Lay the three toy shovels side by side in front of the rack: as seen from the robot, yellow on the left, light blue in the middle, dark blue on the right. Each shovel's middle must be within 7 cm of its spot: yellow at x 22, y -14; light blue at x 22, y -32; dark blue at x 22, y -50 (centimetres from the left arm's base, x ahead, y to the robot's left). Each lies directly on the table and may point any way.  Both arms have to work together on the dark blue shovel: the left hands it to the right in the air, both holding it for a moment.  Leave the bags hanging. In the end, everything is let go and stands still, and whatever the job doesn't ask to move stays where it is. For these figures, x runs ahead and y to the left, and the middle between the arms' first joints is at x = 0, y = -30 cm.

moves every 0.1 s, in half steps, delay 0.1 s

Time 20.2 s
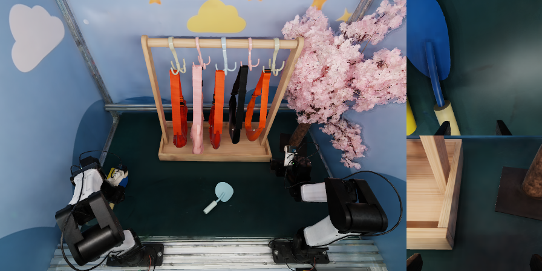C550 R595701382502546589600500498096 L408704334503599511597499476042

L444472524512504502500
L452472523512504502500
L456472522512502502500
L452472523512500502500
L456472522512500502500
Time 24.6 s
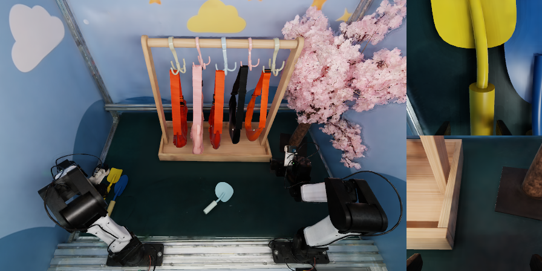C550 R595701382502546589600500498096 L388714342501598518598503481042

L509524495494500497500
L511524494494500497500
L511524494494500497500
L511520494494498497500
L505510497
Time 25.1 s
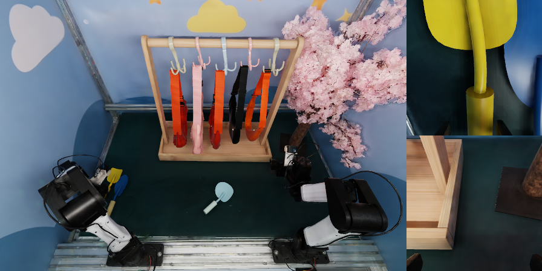C550 R595701382502546589600500498096 L389716341502599516598501481042

hold
hold
hold
hold
hold
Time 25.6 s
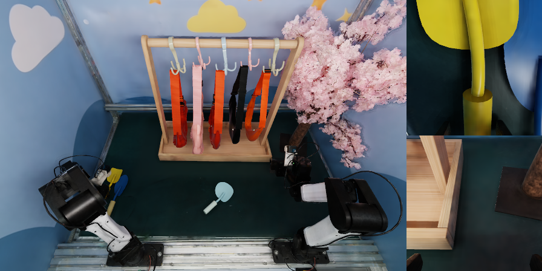C550 R595701382502546589600500498096 L389716341502599516598501482042

L500500500500502500460
L500500500500502500460
L500500500500502500480
L500500500500500500480
L500500500500500500480
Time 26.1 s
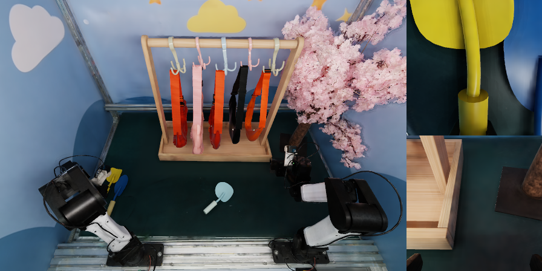C550 R595701382502546589600500498096 L389716341502599516598501482021

L502482500
L502464500
L512440500
L520418501
L521414505
L521422505
L514448500
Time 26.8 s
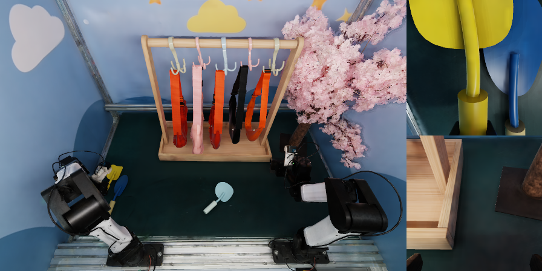C550 R595701382502546589600500498096 L393706341502599515598501480020

L508468499
L500476500
L495476503
L495476507505498505490
L493476507505498505490
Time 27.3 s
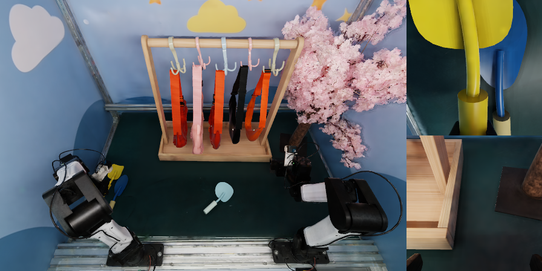C550 R595701382502546589600500498096 L395706340504599513598499481020

L493478507505498505490
L495484507
L497492504
hold
hold
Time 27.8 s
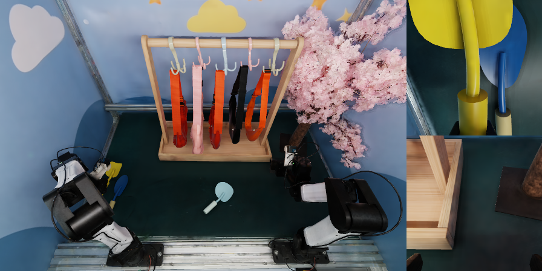C550 R595701382502546589600500498096 L394703341501599516598502482020

hold
hold
L521500497500506500490
L541500494500512500490
L571500489500518500490
L588506479498522498490
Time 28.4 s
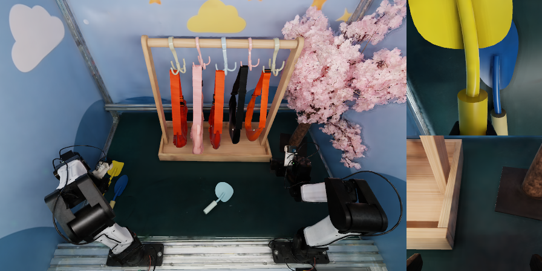C550 R595701382502546589600500498096 L398701342501599517597503476020

L593508476497522495490
L591510476495522495490
L591512476495520495490
L591514474495520495490
L589514471494518497490
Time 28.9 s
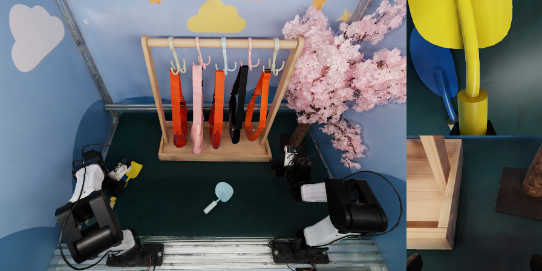C550 R595701382502546589600500498096 L419700340504598517590504458020

L589514473494516497490
L585516473494514497490
L585518473494514497490
L583520472492512499490
L581520474494512499490
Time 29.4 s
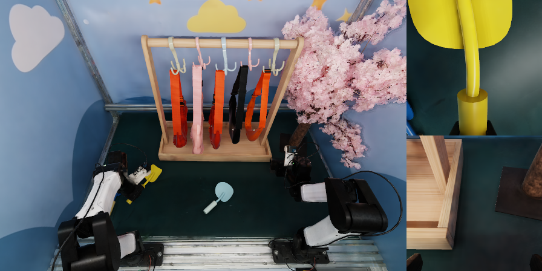C550 R595701382502546589600500498096 L438700337507598516582503443020

L579522474494508499490
L579526474494506499490
L576526479496506499490
L575528483496504501490
L573530487498504502490
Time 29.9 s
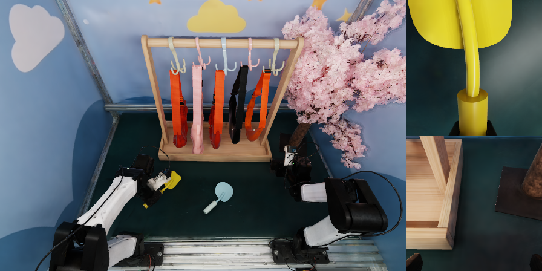C550 R595701382502546589600500498096 L455702332510599513575501434021

L569532488498502502490
L540530492
L525538496498494502490
L516546498
L517550497500498502490
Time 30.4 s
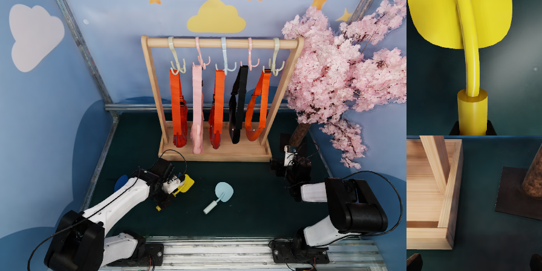C550 R595701382502546589600500498096 L465706331510599512573501431021

L510548498
L504542503
L499538504
L498536502
L496536499
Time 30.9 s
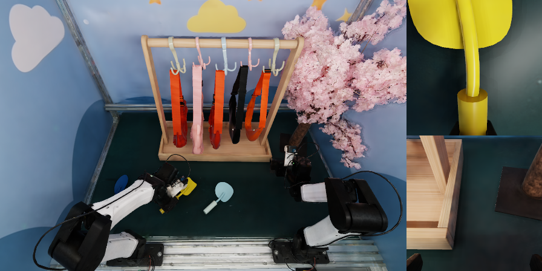C550 R595701382502546589600500498096 L467711331511599512573501431021

L496536497
L496536497
L496530497
L494524497
L494520497
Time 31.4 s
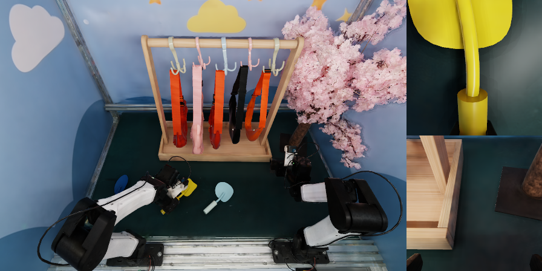C550 R595701382502546589600500498096 L468714331511599513573501431021

L493518495
L493518493
L491518491495500505522
L493516493495500503522
L496510497498500502519
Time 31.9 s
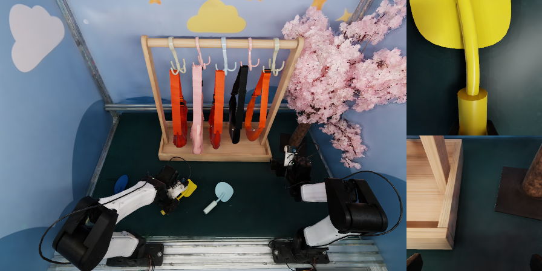C550 R595701382502546589600500498096 L467716331510599512573501431041

L498504498
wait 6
L498480500
L498458500
L487434504502496500500
L478414513506494499500
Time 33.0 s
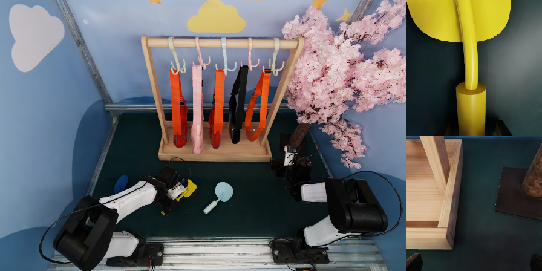C550 R595701382502546589600500498096 L466712331510599512573501432041

L449430514507486497500
L425454511506482499500
L414472505504480499500
L417478501505484497500
L420484496507484495500
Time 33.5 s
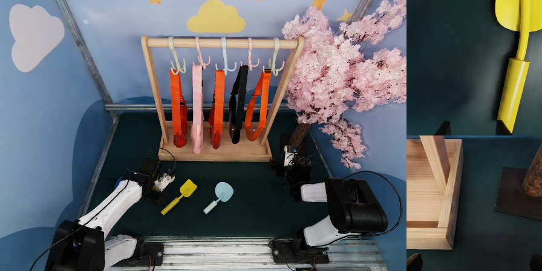C550 R595701382502546589600500498096 L452704335508598520584505446041

L422486492507486493500
L425488484507486493500
L427486485509486491500
L430488481509488491500
L433488475511488492500
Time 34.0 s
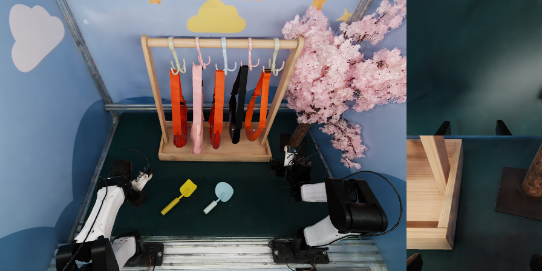C550 R595701382502546589600500498096 L432702333505597526593505464041

L436488472511490492500
L438488470513490492500
L440488467513490492500
L443488465515490492500
L449488466515492492500
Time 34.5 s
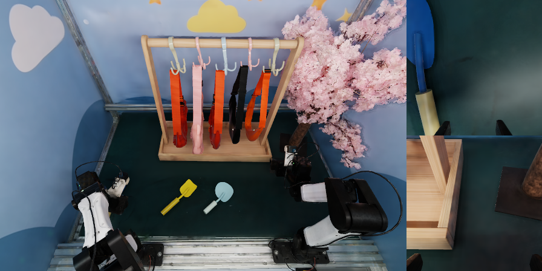C550 R595701382502546589600500498096 L415701325501595531598505482041

L471490481513500492500
L478488486513502494500
L479484491513502496500
L473482490513498496500
L475482494512500498500
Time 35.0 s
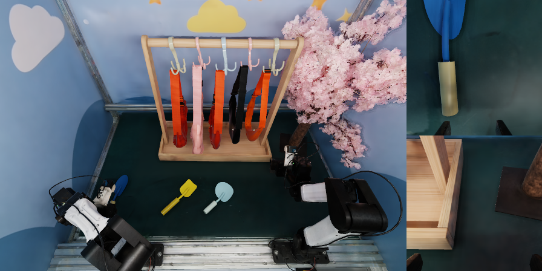C550 R595701382502546589600500498096 L407702318502594534600501490041

L482480501512502500500
L486480502512502500500
L487478504512502500500
L486480502512500500500
L486480502512500500500
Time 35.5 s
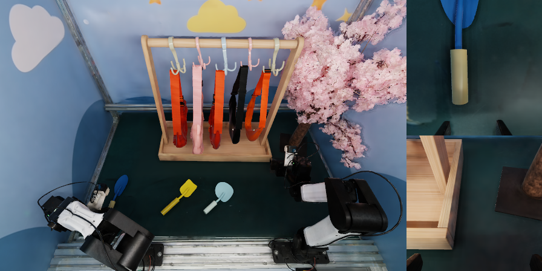C550 R595701382502546589600500498096 L404702316501593536600501492041

L486480502510500500500
L485480504510500498500
L491480509510500500500
L495480509510502500500
L498480512510502500500
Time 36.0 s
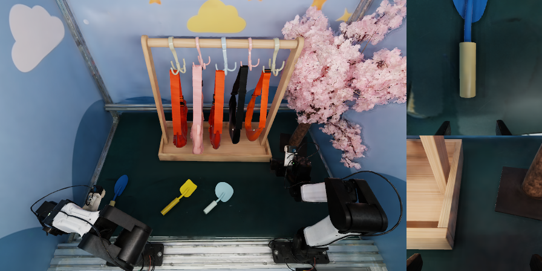C550 R595701382502546589600500498096 L402702314501593537600501494041

L498480512508502499500
L498482512508502499500
L498482512508502499500
L498484510508502499500
L501490506
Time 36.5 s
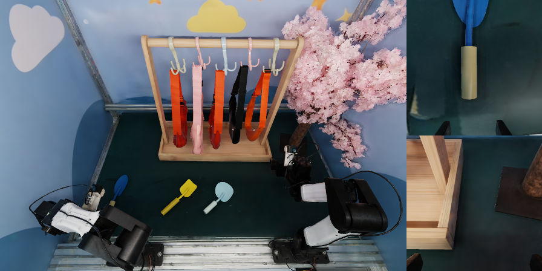C550 R595701382502546589600500498096 L402700315501592540600501493041

L502496502
hold
hold
hold
hold
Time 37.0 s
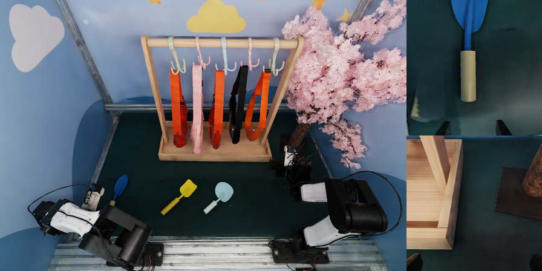C550 R595701382502546589600500498096 L402699316502591541600501493041

L495518509
L491536521
L490554527
L492562525
L491558521
L488538514499498506500
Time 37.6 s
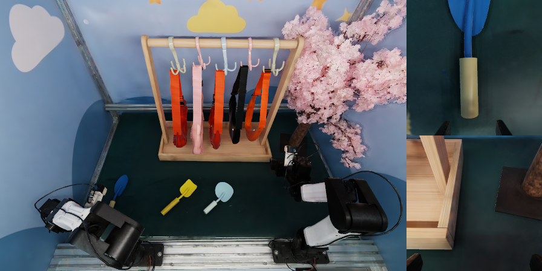C550 R595701382502546589600500498096 L401708320504591541600499492041

L491532509499498506500
L493532503
L500536500
L502536498
L500532498
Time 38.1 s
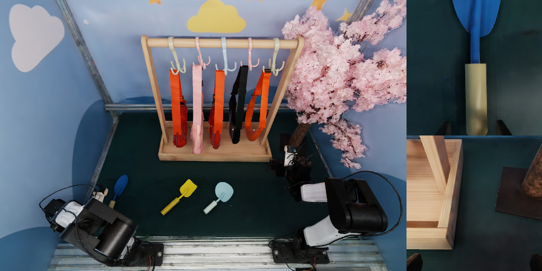C550 R595701382502546589600500498096 L400712321503591542600501492041

L502530498
L503532496
L503528496
L505524497
L505516497
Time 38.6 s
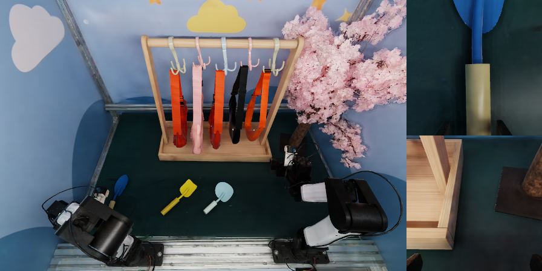C550 R595701382502546589600500498096 L399715321502591542600501492041

L505514495
L507514495
L507514495
L507512495
L503508496
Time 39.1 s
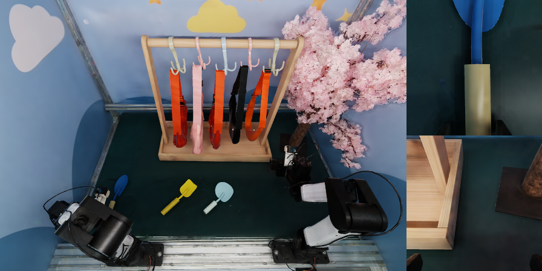C550 R595701382502546589600500498096 L400716321502591541600501492041

L500504498
hold
hold
hold
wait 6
L502502498500500500460
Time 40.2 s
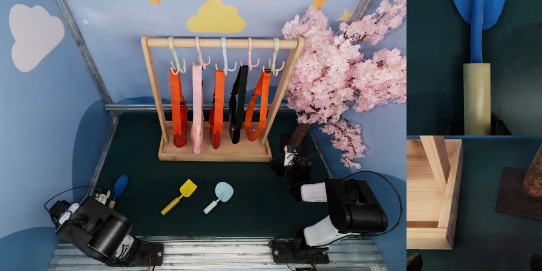C550 R595701382502546589600500498096 L400716321502591541600501493041

L502502498500500500460
L503502496498500500480
L503502496498500498480
L503502496498500498480
L505484497
L505464497
L514442502
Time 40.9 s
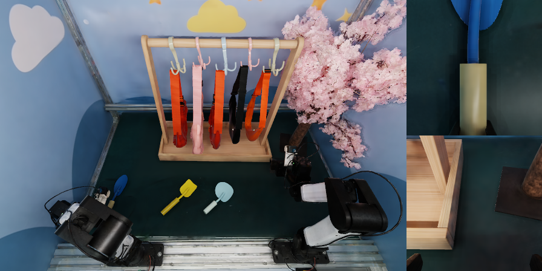C550 R595701382502546589600500498096 L401715320503592539600500493020

L514420512
L513418522506500503490
L513426522506498503490
L510450516506498499490
L502464512506498499490
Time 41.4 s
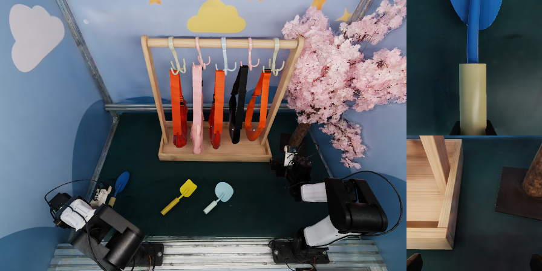C550 R595701382502546589600500498096 L405706321503593538600500491020

L492470513508498501490
L485470516509498505490
L483470518509498507490
L481470517511498508490
L483474516509500507490
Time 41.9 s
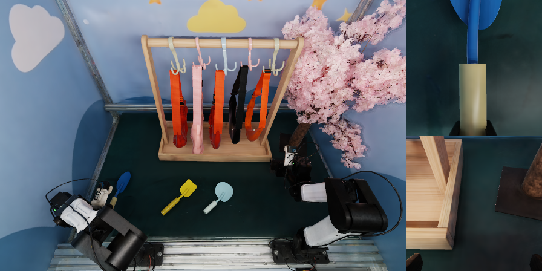C550 R595701382502546589600500498096 L405704321503592538600500493020

L492484513508500503490
L499492508
L501496506
L501498504
hold
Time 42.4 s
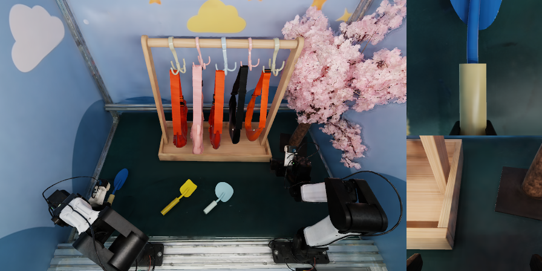C550 R595701382502546589600500498096 L404703322502592540600501493020

hold
hold
hold
hold
R488492484493504503500 L519500509500508502490
R477486466489510506500 L538498518500518502490
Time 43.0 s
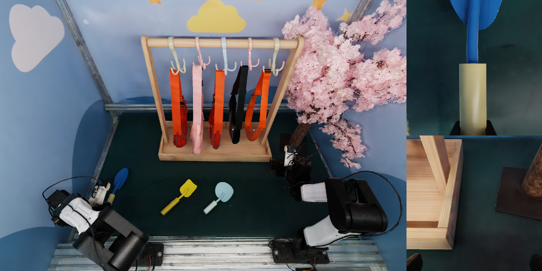C550 R594701381502547588600501497096 L405702324502591541600502491020

R462476446482516509500 L563500526500526500490
R458478431474522512500 L579506526496530497490
R467498426466526513500 L590512522495532495490
R478510430462528512500 L592514518493530495490
R485510439464530511500 L587516513493528495490
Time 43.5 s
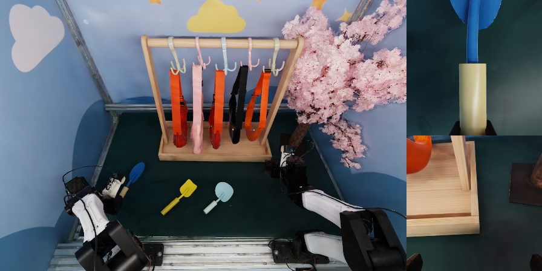C550 R583693371504555583599508490096 L421700332512590542594504466020

R481508440466530509500 L586516509490526496490
R476502444468528509500 L584516507490524498490
R478496446470528508500 L580516504492522501490
R477494450472530508500 L577516500491520503490
R475492452472532508500 L576516495493518503490
